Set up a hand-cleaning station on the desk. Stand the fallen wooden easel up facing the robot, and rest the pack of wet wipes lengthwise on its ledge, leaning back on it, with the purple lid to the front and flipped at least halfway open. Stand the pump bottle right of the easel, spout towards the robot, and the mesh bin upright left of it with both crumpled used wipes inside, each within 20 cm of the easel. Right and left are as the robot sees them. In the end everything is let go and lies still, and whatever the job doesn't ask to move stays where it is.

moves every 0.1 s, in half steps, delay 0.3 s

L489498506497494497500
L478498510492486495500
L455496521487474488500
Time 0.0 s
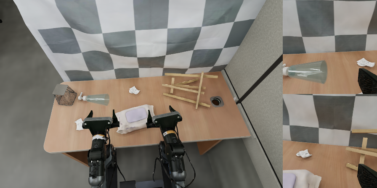C559 R517691343480525595598501520100 L447690339493523597600506505100

L438486529486466486500
L424482537489462487500
L418482539492462490500
L432484534495470493500
L432476534501472497500
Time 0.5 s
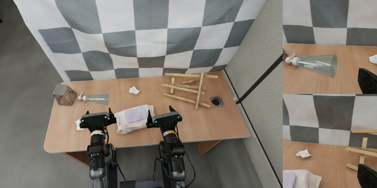C559 R517691343480525595598501520100 L437692343477537590597502524100

L426470536503472501500
L417464541506470504500
L416462544506468504500
L418462543510472503500
L442470532505474502500
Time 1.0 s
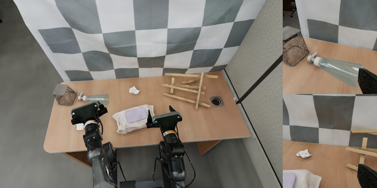C559 R517691343480525595598501520100 L424690349462541583591502541100

L445472529505472502500
L436478534503466501500
L421484540502458499500
L432488534501464497500
L435496537501462497500
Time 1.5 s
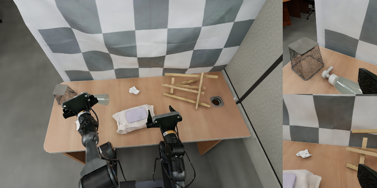C559 R517691343480525595598501520100 L410685358447538575582501557100

L435506543500458496500
L435516548500452496500
L437524549499450496500
L449536547499450498500
L457544544500450500500
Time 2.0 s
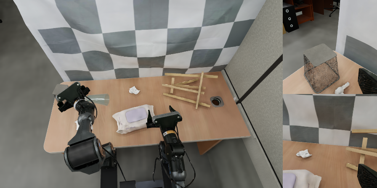C559 R517691343480525595598501520100 L398686366431541560566500575100

L470548539501452504500
L480544531502456506500
L488538524504462505500
L494532517504470505500
L498526511504476505500
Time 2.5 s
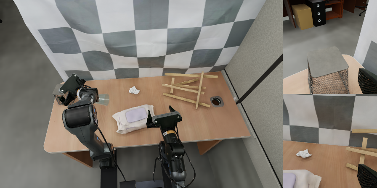C559 R517691343480525595598501520100 L390696376416542534539503592100

L501522508504480505500
L500516506504484505500
L502514506502486506500
L502514506502486506500
L502514506502486506500
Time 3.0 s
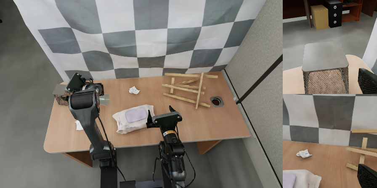C559 R517691343480525595598501520100 L389702379410539521525503597100

L502512506504488505500
L501506504503492503500
L501502502503494503500
hold
hold
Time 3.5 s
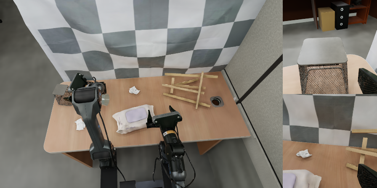C559 R517691343480525595598501520100 L389705380408537516518504598100

hold
hold
hold
hold
hold
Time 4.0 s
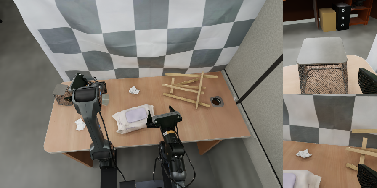C559 R517691343480525595598501520100 L389705380408536515517503599100

hold
L488504502
L476508505500496500500
L459512509
L448514511500496500500
L457512510
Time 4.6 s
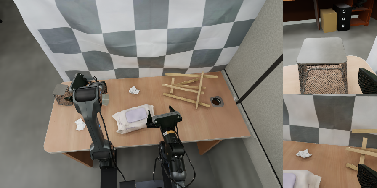C559 R517691343480525595598501520100 L389706381407535514516503599100

L462514512
L467512510
L470512511499504498500
L478508510
L480508510
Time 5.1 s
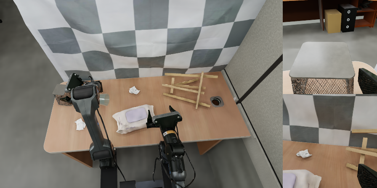C559 R517691343480525595598501520100 L381708381407535510512503599100

L482508509
L479508508
L479508508
L479508508
L484506508499504498495
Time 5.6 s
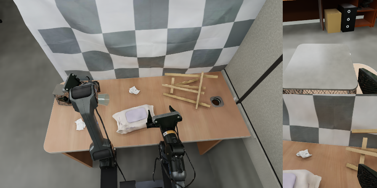C559 R517691343480525595598501520100 L377710382407535510512503599100

L490504508499504498495
L495502508499504498491
L496502506499504498491
L496504506499504498491
L496504506499504498491
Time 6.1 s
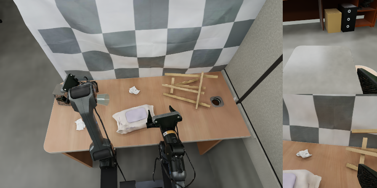C559 R517691343480525595598501520100 L375710382407535510511503599091

L496502506499504498491
L497500503500502500491
L499500503500502500491
L500500500500500500491
L500500500500500500491
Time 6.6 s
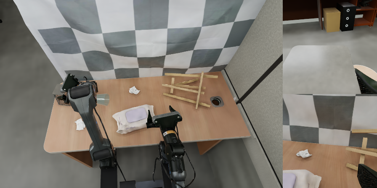C559 R517691343480525595598501520100 L375711383407536511513502599077

L500500500500500500495
L500500500500500500495
L500500500500500500495
L500500500500500500505
hold
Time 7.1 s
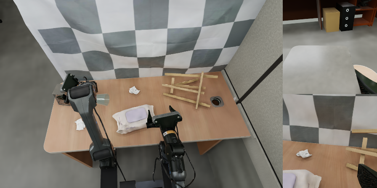C559 R517691343480525595598501520100 L375711383407536511513503599074

hold
L500482500
L500466500
L491440499508506504500
L479416495519510506500
L478422493522510507500
L477426489528518507500
L477428485532526505500
L485432478536532499500
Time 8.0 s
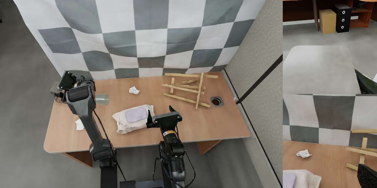C559 R517691343480525595598501520100 L372701383408534518518498598074

L494434472537534495500
R496506501494500507500 L513450465532534484500
R494512502487500511500 L525466459530534476500
R491518505475502520494 L540484459524528466500
R488522507466504528494 L550496462520524461500
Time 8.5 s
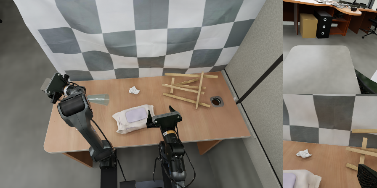C559 R517691343480525595598501520100 L369690378415530542536477590075

R484518508462504531492 L557502477518518457500
R483514511461506532495 L562506488517514455500
R484508514460508530493 L566504501519508453500
R484502519457508529495 L569500507521506452500
R482492526457510529491 L572496516521504454500
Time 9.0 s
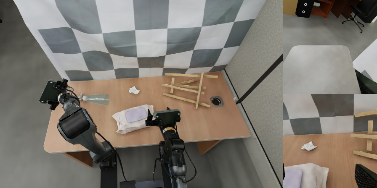C559 R515695344477541588596521516091 L379690372433545560540454579075

R482486532457512529493 L575494523524502450500
R483476545457512529489 L582490531522502451500
R483470551458510526492 L585484534522502451500
R480462561458508524488 L586480536522500451500
R478458566458510526492 L588478536521500452500
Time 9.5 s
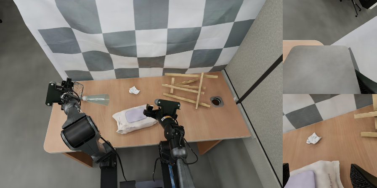C559 R511693350472561574590544498075 L394692375455558568522434572075

R484472549469508520500 L563478526517498466500
R483478547471506519492 L564478523515496465500
R478478551467506521492 L573478524513498465500
R481482541473506519500 L561478520510500471500
R476484543471506519494 L566480518510500469500
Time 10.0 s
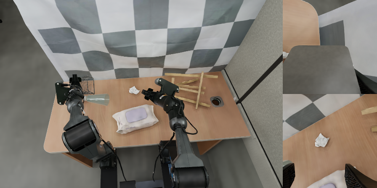C559 R508685360466571561583553484062 L407691380470562572503425566075

R471488543468506523494 L575480517508500465500
R473488536473506519500 L566478516510498469500
R468492533471506519495 L571480512508496465500
R461494534468506523495 L577480512506498464500
R466498528471504519500 L566480510505498468500
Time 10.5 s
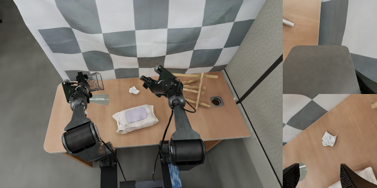C559 R503682370459578548574559468053 L421691383484566574484424564075

R460500524469504520495 L572482505503498467500
R453502522467506521495 L579482500501496463500
R458502518473504519500 L568482500501496468500
R456504514471504519500 L570484498501494468500
R455506512470504517500 L566484495500494470500
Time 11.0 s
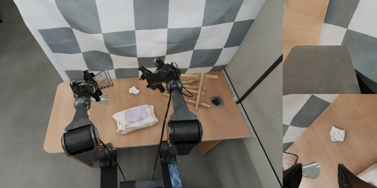C559 R497681377451580535565560453044 L434691384498568573467430564075

R455506510470504517500 L566486495497494469500
R468504506479502512500 L545488496499496479500
R471504502483500511493 L538486494500498483500
R473504502484500508493 L535484496501498485500
R473506502484500508500 L537486495500496483500
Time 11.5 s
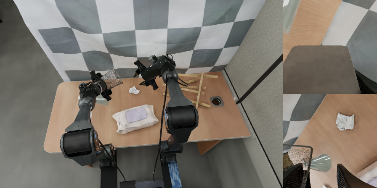C559 R489681380444579523556558440044 L446691382509571570451442565075

R477506500484500508500 L532486494499496485500
R480506499486500507500 L528486496500498487500
R480504499488500507500 L525486497500498489500
R480504499489500506500 L525484497503498490500
R480504499489500506500 L525484497502498489500
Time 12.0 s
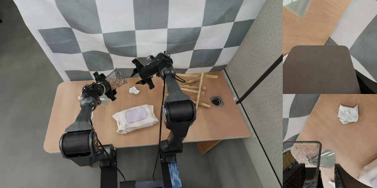C559 R485682381440578518552555435037 L452691381513572568445448566075

R485504499489500506500 L523484498503498490500
R489502498491498503500 L516486498504498492500
R490502497494498502500 L511486500504498494500
R492502496 L509486501
R494504496 L507486502
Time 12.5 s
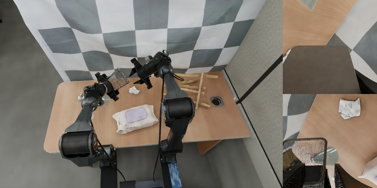C559 R483682382439577515550553432037 L455691380516573567442452566075

R495504498 L506488500
R497502497 L504490500
R497502497 L504492500
L503496501
hold
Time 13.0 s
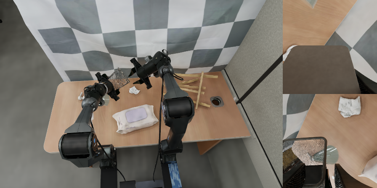C559 R482683381438577514550552431037 L455690380516572568441452565075

hold
hold
hold
hold
R491508499498498501500
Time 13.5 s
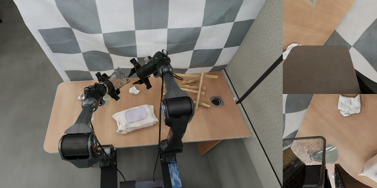C559 R482683381438577513550552431037 L456689380517571568441452565075

R482518496497496503500
R473526497497494503500
R473528497496494501500
R478530498
R485524501
R488522502
R487520500500498500500
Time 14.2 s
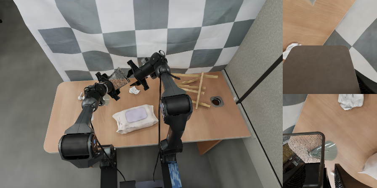C559 R478686380436577508552551431037 L456689380517571568441452565075

R487522499
R487522499498496501500
R487522499
R490518497498498501495
R492512496500498500495
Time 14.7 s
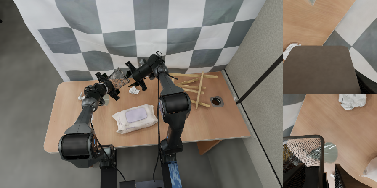C559 R475689381436576508552551431037 L456689380517571568441452564075

R496508495500498500491
R498508494499498498491
R498508494499498498491
R499508496499500498491
R499508496499500498491
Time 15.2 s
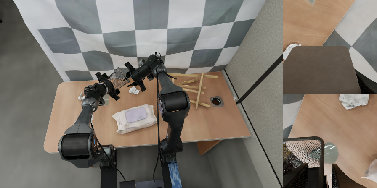C559 R474690381436576507552551431026 L456689380516571568441452565075

R500506496499498498491
R501504497500498500492
R501502497500498500494
R502502499500500500495
R500500500500500500495
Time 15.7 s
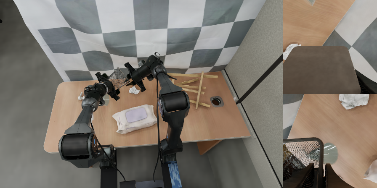C559 R474691381436576507552551431010 L456689380516571568441452565075

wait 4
R502500499500500500506
R502500499
R501502497
R502500499
R500500500 L501498502501500502526
L501498502501500502526
L500500500501502502517
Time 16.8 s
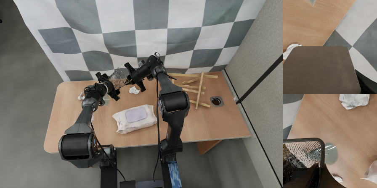C559 R474691381436576507552551432002 L456689380517571568441452565075

R500494504 L502506495
R500494504 L502508495497504503500
R500494504 L502508495
R500496504 L502508495
R501496504 L502506495
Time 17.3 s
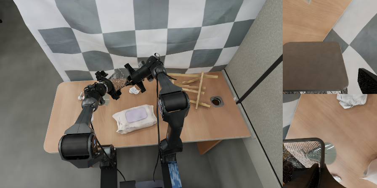C559 R474692380436576506553550431002 L455688381516570570441450563099

R501496504 L502506495
R500496504 L502506495
R501496502 L503506497
L501504497
L501504497
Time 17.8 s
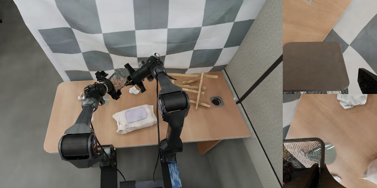C559 R474691380436576507553550431002 L455688381516570569441451564099

hold
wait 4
L496488489
L493474475
L488456455
L482444445
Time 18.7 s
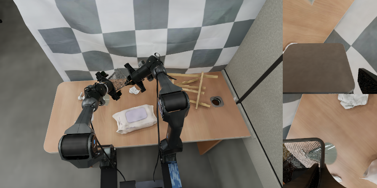C559 R474691381436576507553550432002 L456689380516571569441451564099

L481452454501500502500
R485498506505500496500 L470454454502500510500
R471498509510500492500 L458454450503500520500
R463496514513500489500 L448452447503502526500
R447490518519498487500 L440458443503500531500
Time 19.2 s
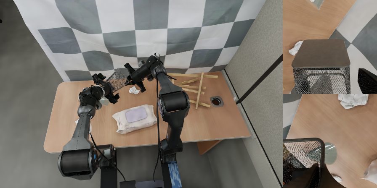C559 R474691380436577507553550432002 L454681370517572567442452566099

R435484520524496485500 L436464443502500533500
R428482518526496484500 L436470443500500534500
R428482512526494484500 L433472442498498535500
R428480508528492483500 L433474440497498537500
R434480507527492486500 L436476443498496535500
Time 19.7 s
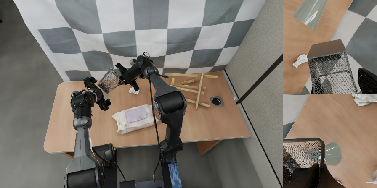C559 R462689381443581513561553441002 L443675358503574568452442566099

R435478503529492485500 L434478443497496537500
R436476500530490483500 L432478444495496538500
R444480499527492486500 L440482452494498534500
R446480499528490483500 L438482453490498536500
R444482497530490483500 L433478452489498538500
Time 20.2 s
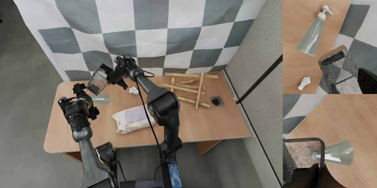C559 R449684379451584522572554456002 L430671346484574565465434567099

R454486502527492486500 L444478463493498533500
R453490500528492483500 L440474465490498536500
R450492497531490480500 L434470465489498538500
R460494502526494484500 L445470473490498531500
R460498500528492483500 L438464470490498536500
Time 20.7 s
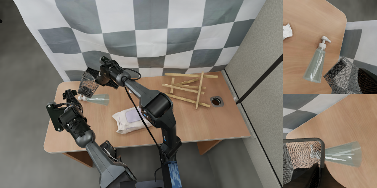C559 R439681376458585532582551472002 L419670337467574558478434572099

R455504500529492481500 L429458469487498539500
R465504504524494485500 L438460476490498536500
R460510502527492481500 L436452477488498536500
R453516500531490480500 L430450473484496538500
R463514503526492484500 L439458478487496533500
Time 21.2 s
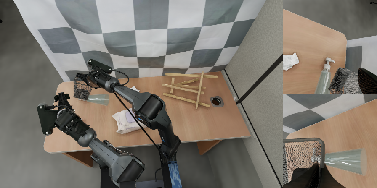C559 R430681375467583545589543487002 L408666330450570551491438578099

R457522499528490483500 L437452474483496534500
R447528496529486481500 L432444472480494537500
R455520500525490486500 L443450479486496531500
R449528495527486486500 L462464489493498522500
R441538490529482485500 L480480497498498511500
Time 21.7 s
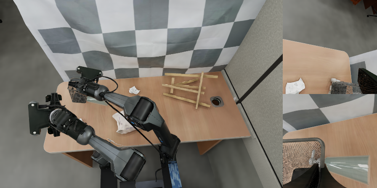C559 R424686374474578557595531500002 L398659325436565542501447585099

R449530495524484489500 L486486503500500506500
R450536491522482490500 L486486503502498506500
R450536487520480490500 L489486504504500505500
R452536486520482490500 L491488503
R462534489516484492500 L494490502
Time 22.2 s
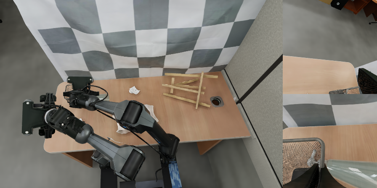C559 R415694371477573565597519514002 L394656323431562538504451587099

R471532491512488493500 L497496503
R476528492509490497500
R482526496507492497500
R483526496506492498500
R485524495505492496500
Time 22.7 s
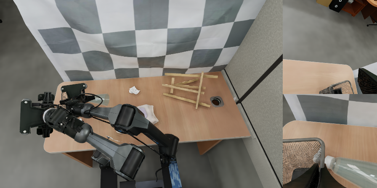C559 R409700368475568569596511524002 L393655323430560539506450586099

R485522495506492498500
R485522495506494498500
R485522495504494499500
R488518496504494499500
R490512497
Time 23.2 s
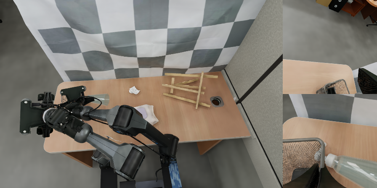C559 R407704368474567570596509527002 L393655323430560539506450586099

R491508499
R494506500
R494506500
R494506500
R494506500
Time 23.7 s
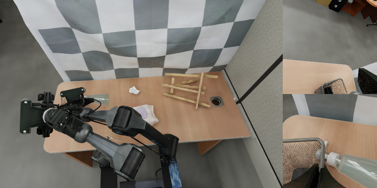C559 R407705367474566570596508529002 L393655323430560539506450586099

R496504500
hold
hold
hold
hold
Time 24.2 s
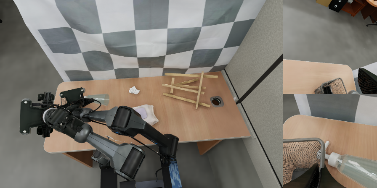C559 R406706367473566570595508530002 L393655323430560539506450586099

R500504500
R500510500
R500514500
R502518499
R502518499
R502518499
R502524499
R504528499
